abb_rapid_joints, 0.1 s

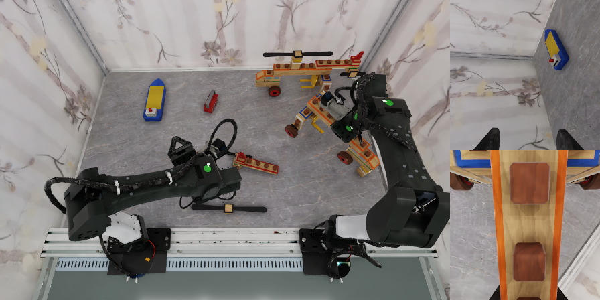R joints -5 79 70 -58 -3 -48, 316 -334 182, 40 0 -92, 61 -74 27, 31. L joints -70 87 65 -84 -74 -25, 229 159 230, 87 43 -25, -17 -22 -96, 49. Camera -127 9 879, 47 2 -88, 1 -100 -2
T_ROB_R: MoveAbsJ [-4.6,78.8,70.3,-57.9,-2.8,-47.8], vmax, fine, tool0;
T_ROB_R: g_MoveTo 31.3;
T_ROB_L: MoveAbsJ [-70.3,87.4,64.6,-84.3,-73.6,-24.7], vmax, fine, tool0;
T_ROB_L: g_MoveTo 49.0;

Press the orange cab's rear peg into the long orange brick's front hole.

T_ROB_R: MoveAbsJ [-10.4,79.2,67.8,-70.6,-7.7,-58.3], vmax, fine, tool0;
T_ROB_R: g_MoveTo 0.0;
T_ROB_L: g_MoveTo 49.2;
